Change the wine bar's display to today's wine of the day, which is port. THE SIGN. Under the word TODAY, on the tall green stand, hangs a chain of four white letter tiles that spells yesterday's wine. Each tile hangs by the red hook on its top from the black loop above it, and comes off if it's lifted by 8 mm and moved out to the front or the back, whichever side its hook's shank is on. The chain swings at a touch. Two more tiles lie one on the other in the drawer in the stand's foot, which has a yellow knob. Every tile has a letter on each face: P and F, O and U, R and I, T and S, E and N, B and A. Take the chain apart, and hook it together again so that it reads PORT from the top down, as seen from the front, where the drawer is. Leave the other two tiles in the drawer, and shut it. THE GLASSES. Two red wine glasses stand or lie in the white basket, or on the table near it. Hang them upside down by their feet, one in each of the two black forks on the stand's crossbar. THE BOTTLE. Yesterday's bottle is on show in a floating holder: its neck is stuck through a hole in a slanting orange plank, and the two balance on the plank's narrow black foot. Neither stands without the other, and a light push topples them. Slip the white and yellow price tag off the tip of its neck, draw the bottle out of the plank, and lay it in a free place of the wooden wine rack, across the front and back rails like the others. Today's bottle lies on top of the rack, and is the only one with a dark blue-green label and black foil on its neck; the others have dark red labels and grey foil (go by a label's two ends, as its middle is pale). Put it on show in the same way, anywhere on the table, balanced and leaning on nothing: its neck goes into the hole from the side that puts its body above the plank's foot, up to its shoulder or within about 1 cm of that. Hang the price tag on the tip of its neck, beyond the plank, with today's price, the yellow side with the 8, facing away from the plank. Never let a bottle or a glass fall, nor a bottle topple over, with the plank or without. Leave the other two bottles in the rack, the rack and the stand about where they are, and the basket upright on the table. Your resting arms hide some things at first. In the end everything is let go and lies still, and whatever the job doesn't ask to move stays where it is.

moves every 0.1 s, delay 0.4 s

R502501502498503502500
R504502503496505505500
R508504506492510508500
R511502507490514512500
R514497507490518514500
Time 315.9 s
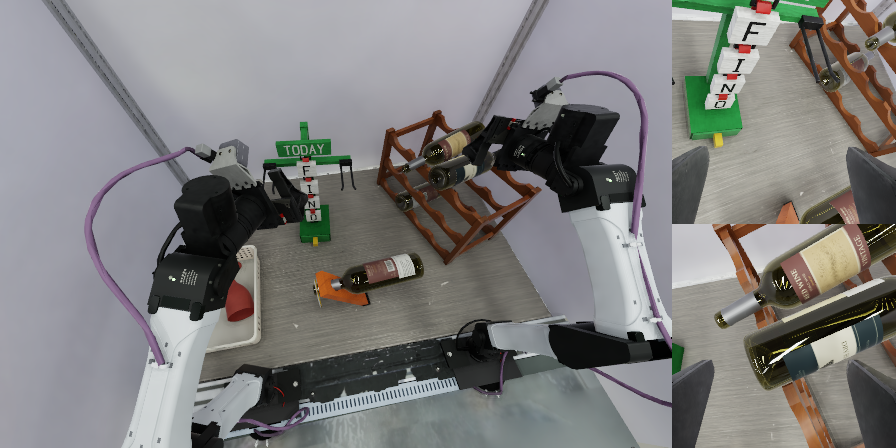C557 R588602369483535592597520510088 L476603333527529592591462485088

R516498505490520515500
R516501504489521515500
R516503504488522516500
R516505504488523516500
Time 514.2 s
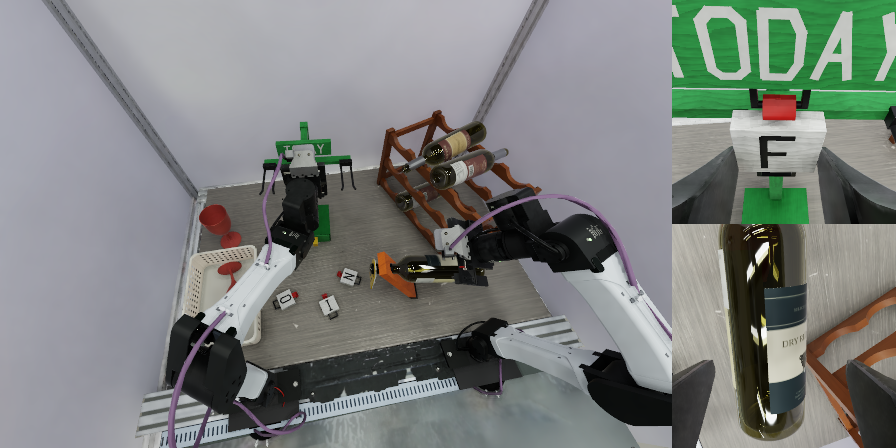C557 R571640316448582524501472596087 L482623372493501600600500507049

hold
L500498500
L500498500
L500497500
L500496500
L500496500
L500495500
L500495500
L500494500
L500494500
L500493500
L500492500
L500492500
L500491500
L500491500501500500500
L500490500
L500490500
L500490500
L500490500
L500490500
L500490500
L500491500
L500491500
L501493500
L501494500
L500495500
L500495500
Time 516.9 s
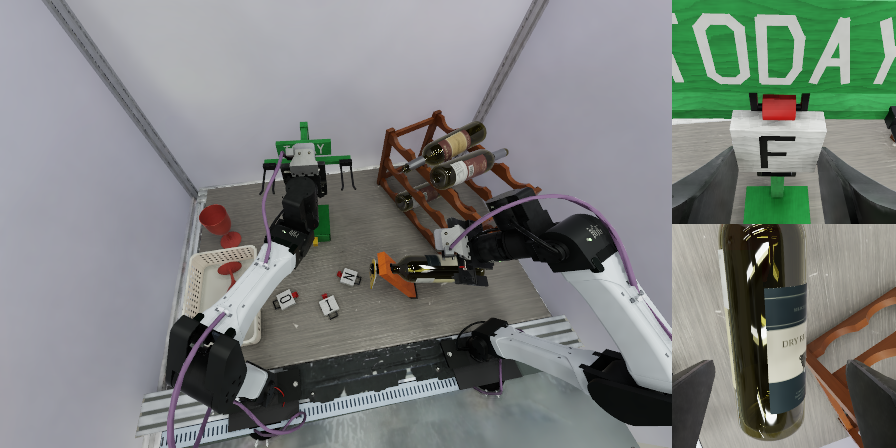C557 R571640316448582524501472596087 L482622372493502600600501507049

L500496500
L500496500
L500497500
L500497500
L500497500
L500498500
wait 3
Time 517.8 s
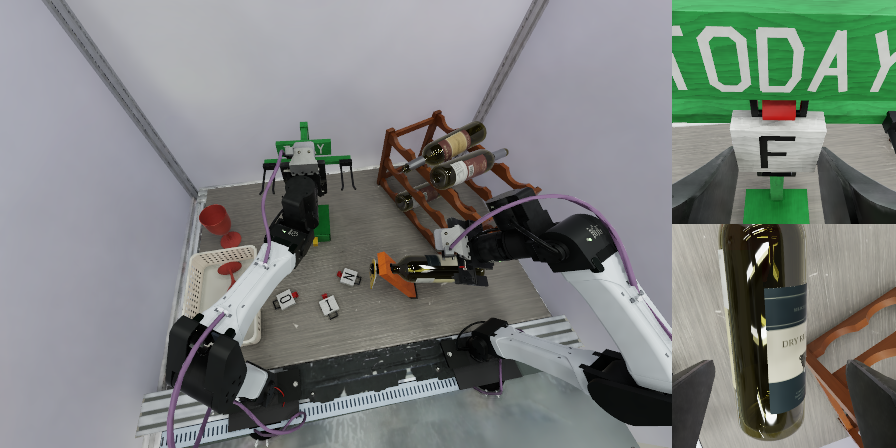C557 R571640316448582524501472596087 L482621372493501600600501507049

hold
hold
L500500500
L500501501
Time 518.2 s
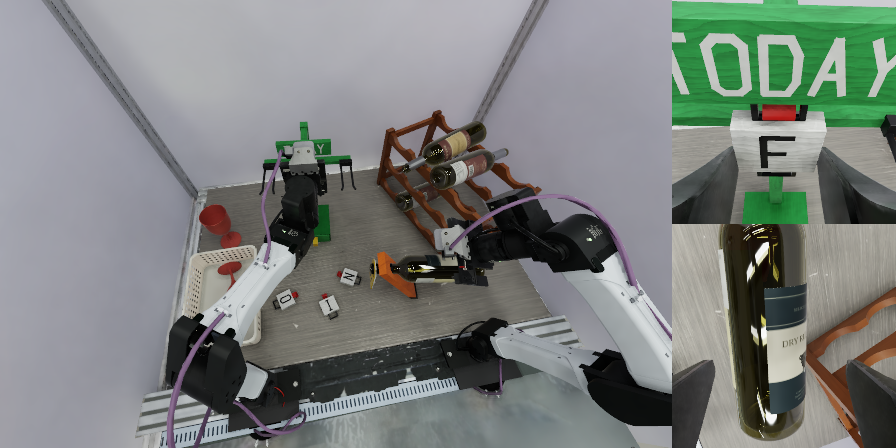C557 R571640316448582524501472596087 L482621373493500600600500507049

hold
L500500501
L500500502
L500500502
L500501503
L500501503
L500501504
L500501504
L500501504
L500501505
L500500505
L500500505
L499500504
L498500503
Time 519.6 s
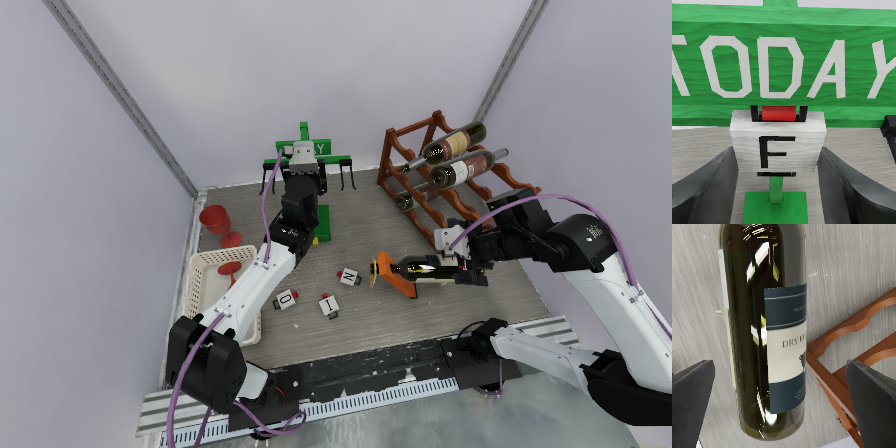C557 R571640316448582524501472596087 L482620373493500600600500507049

L498500503
L498501503
L498500503
L497500503
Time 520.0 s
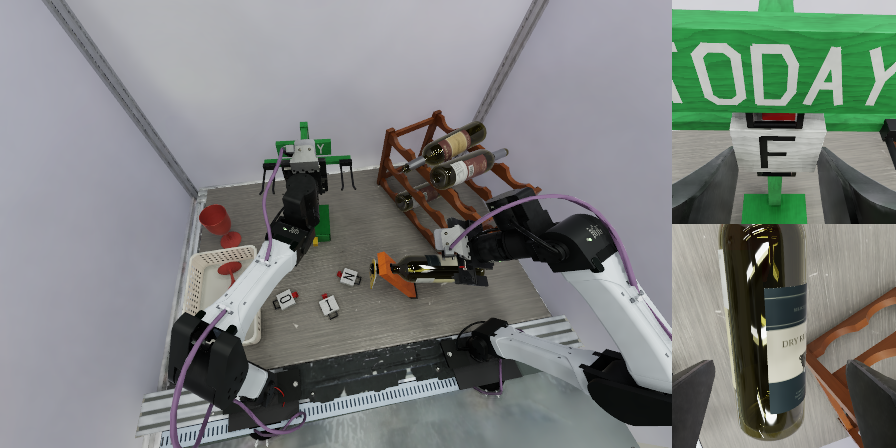C557 R571640316448582524501472596087 L482620374493500600600500507049

L497500503
L497500503
L498501503
L499501502
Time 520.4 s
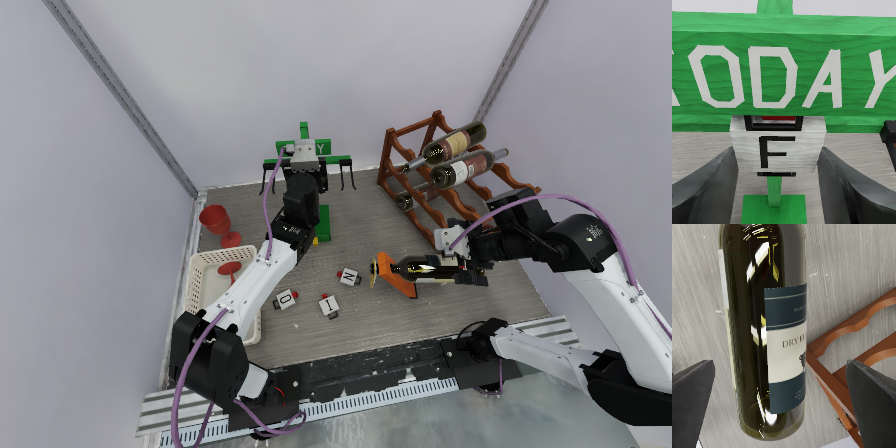C557 R571640316448582524501472596087 L482620374493500600600500507049

L501503502
L501504502
L501504502
L501504502
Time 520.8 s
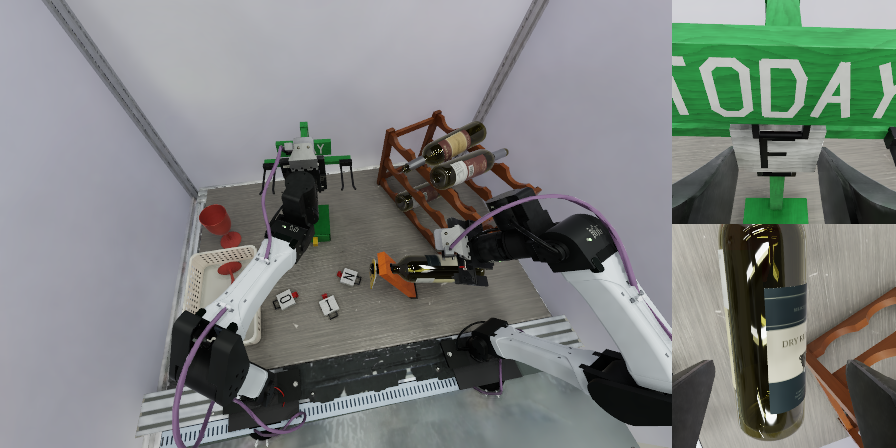C557 R571640316448582524501472596087 L481620375492500600600500508049

L501504502
L501503501
L501502500
hold
hold
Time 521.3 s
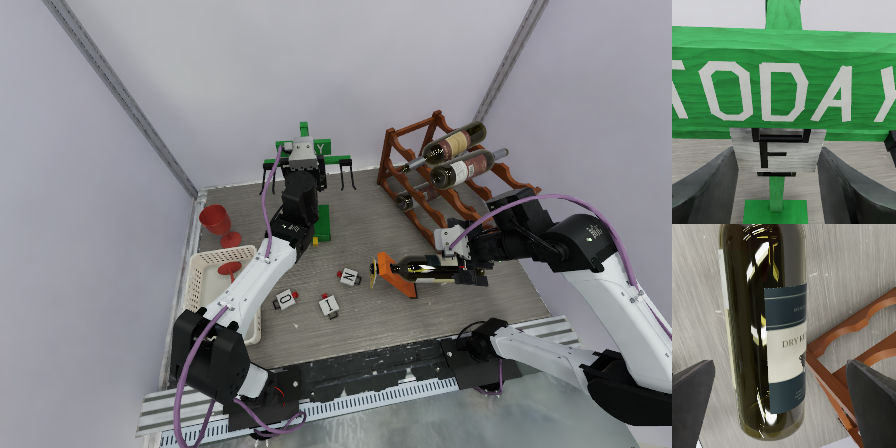C557 R571640316448582524501472596087 L481620375492500600600500508049

L500507501
L500513503
L500518504
L499525504
L499529500
L500530496
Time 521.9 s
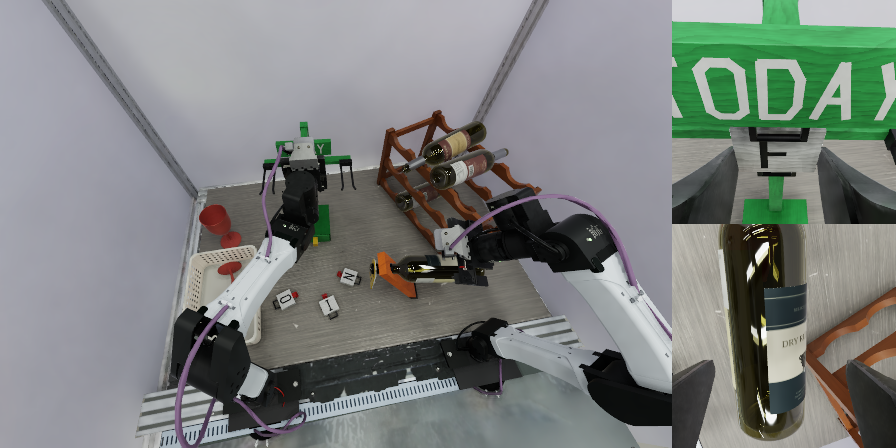C557 R571640316448582524501472596087 L482620376492499600600500508049

L501524486
L501517477
L502511468
L501500461
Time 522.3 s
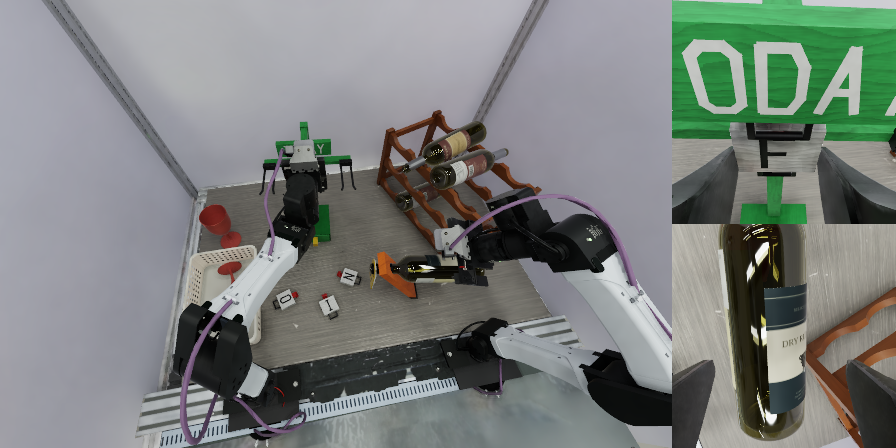C557 R571640316448582524501472596087 L481624377492499600600500508049

L502491457503499498500
L501493457502499498500
L497508456495498497500
L495522456489497497500
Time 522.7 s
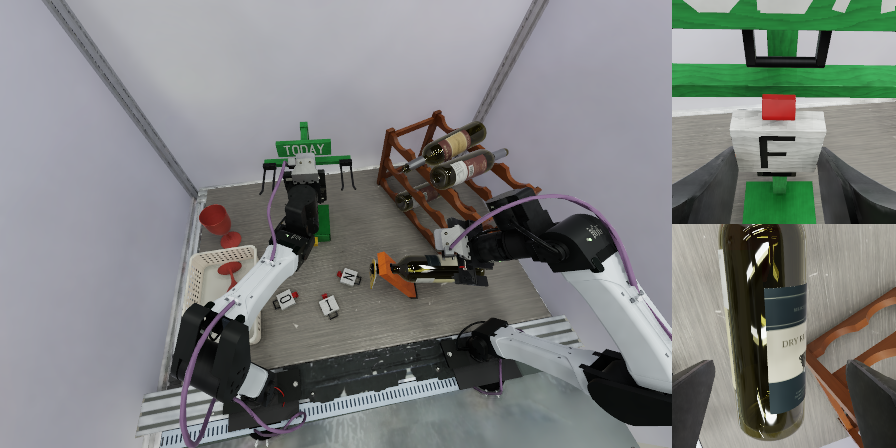C557 R571640316448582524501472596087 L481631372493503600600501507049

L494528462486497497500
L493539462481497496500
L492548462477497496500
L492551463477497497500
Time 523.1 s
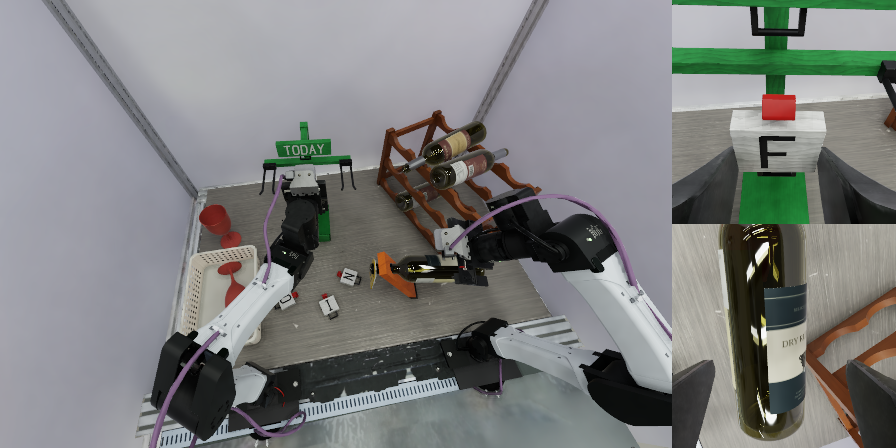C557 R571640316448582524501472596087 L482628361494501600600499506049

L492555460475497497500
L492556458474497496500
L492551461476497497500
L492552459475497496500
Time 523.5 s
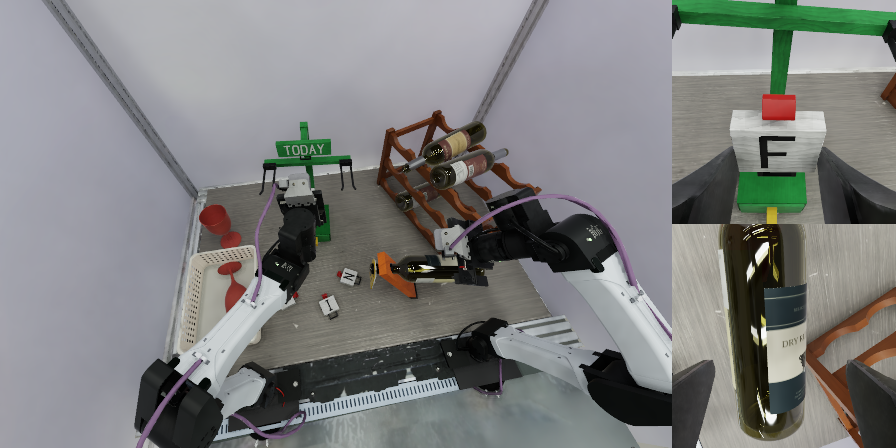C557 R571640316448582524501472596087 L481633353493515599600495508049

L494553456474497496500
L495549460476498497500
L495549456475498496500
L495549454474497496500
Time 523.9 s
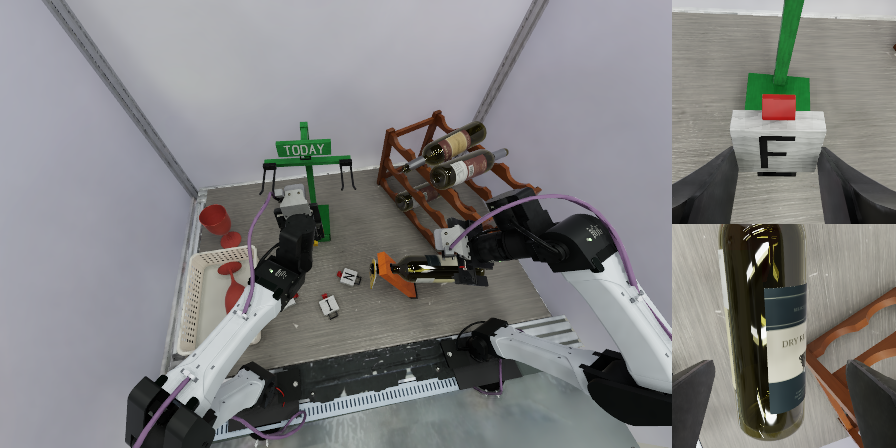C557 R571640316448582524501472596087 L480643345492532594599491511049

L495542458477497497500
L494542454475497497500
L494542452474496496500
L495535457478497497500
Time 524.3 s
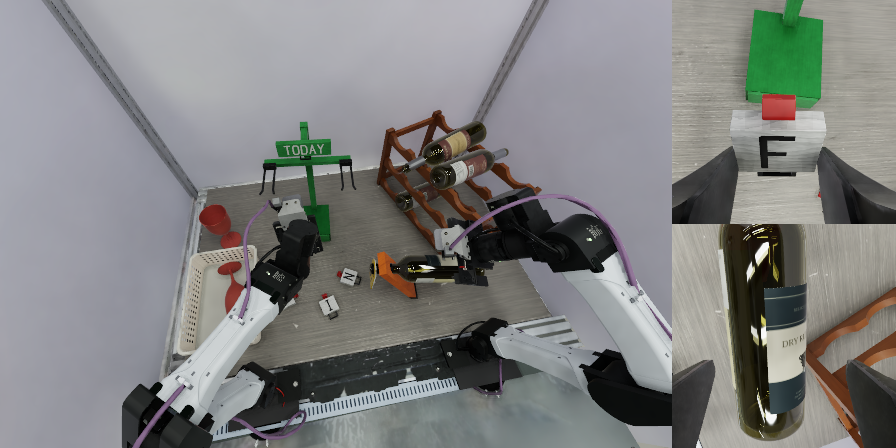C557 R571640316448582524501472596087 L479653337493550586598489515049

L495535454477496497500
L495535451475496497500
L495531456478496498500
L494533452476495498500
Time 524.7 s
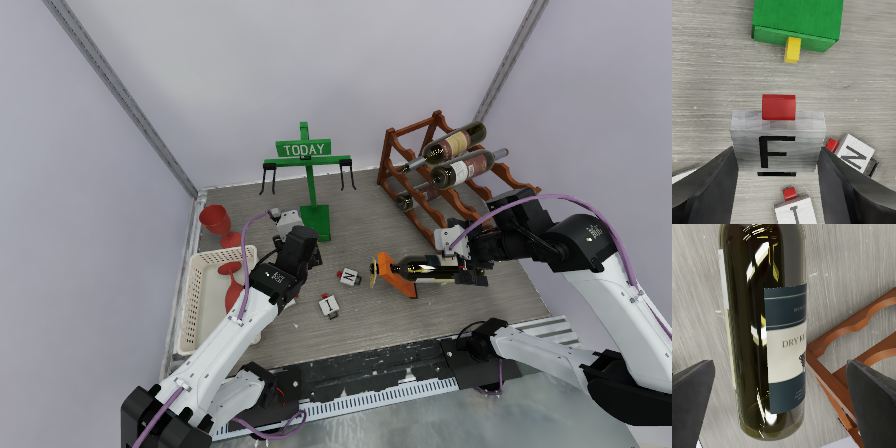C557 R571640316448582524501472596087 L479662327494567574597487519049

L495535449474495498500
L495531455477496499500
L494535450474495499500
L494538446472495500500
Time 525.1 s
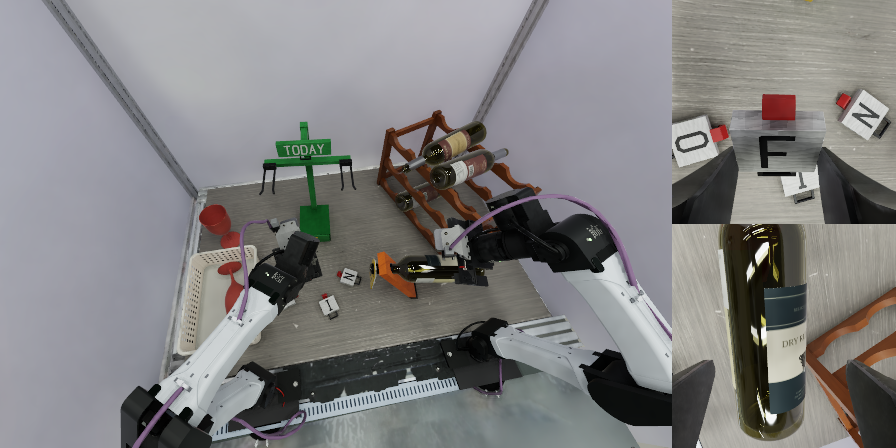C557 R571640316448582524501472596087 L479668319496578562596486524049

L493536451474495501500
L492539447472495501500
L492539444470494501500
L491534449474495502500
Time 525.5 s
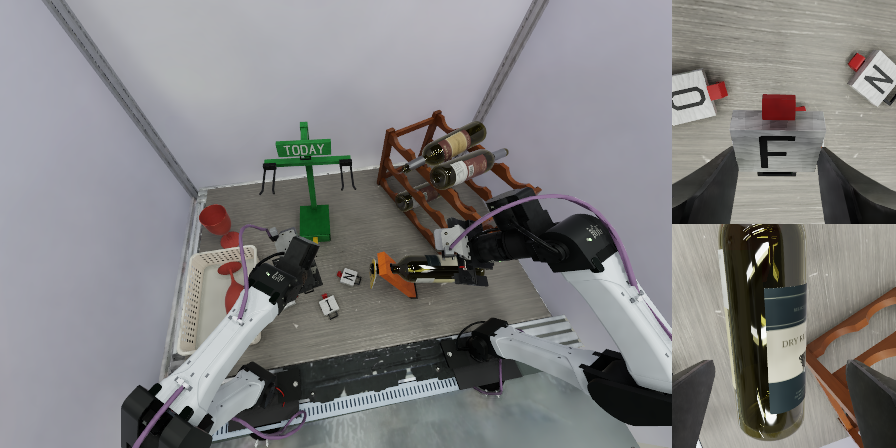C557 R571640316448582524501472596087 L481673311499587549594484529049

L491536446472494502500
L491537445472494502500
L491532452476495502500
L490534454477495503500
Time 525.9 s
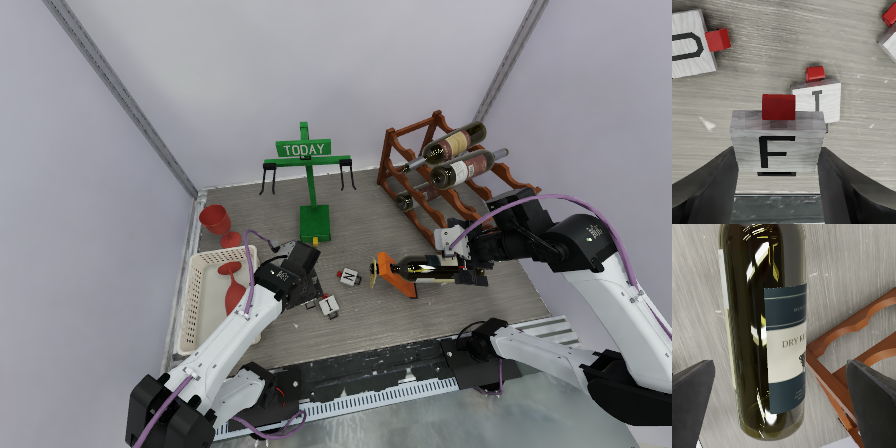C557 R571640316448582524501472596087 L482681301502595531593487534049

L490531460480496503500
L490529464483496504500
L490529470486497504500
L491525477490497504500
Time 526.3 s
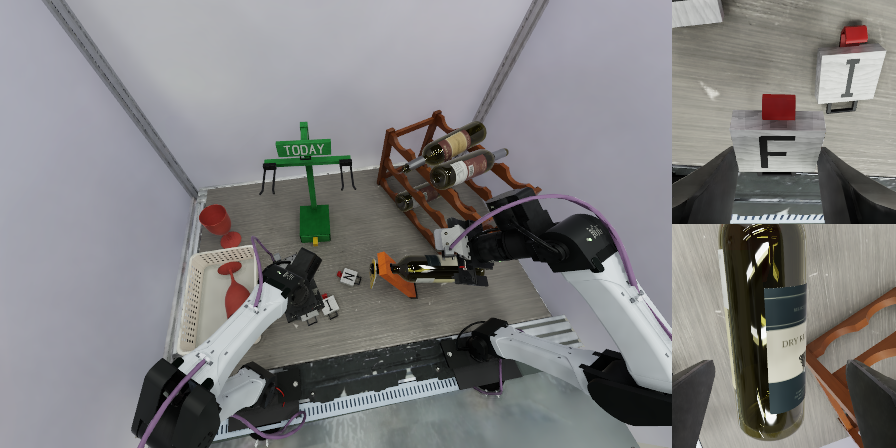C557 R571640316448582524501472596087 L482688293503599516592491539049

L491524481492498504500
L490522482493498504500
L490517482493498504500
L490516481493498504500
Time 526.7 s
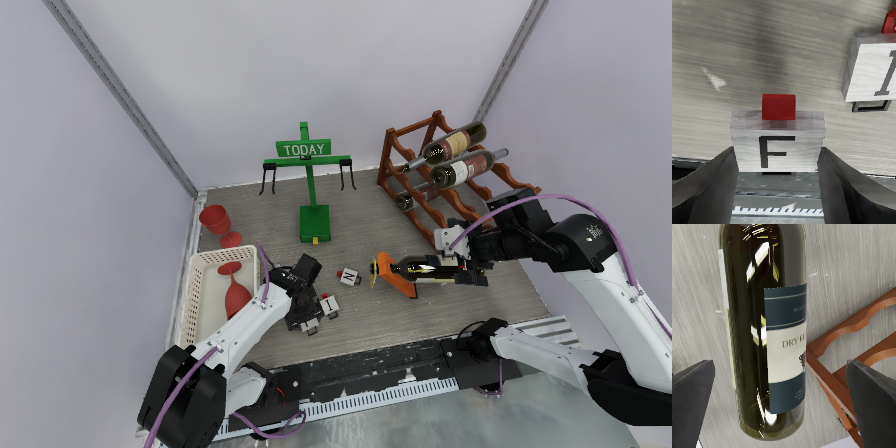C557 R571640316448582524501472596087 L482694289504600507591494541049

L489516481493498504500
L488518479492498505500
L488519479492498505500
L488516479492499505500
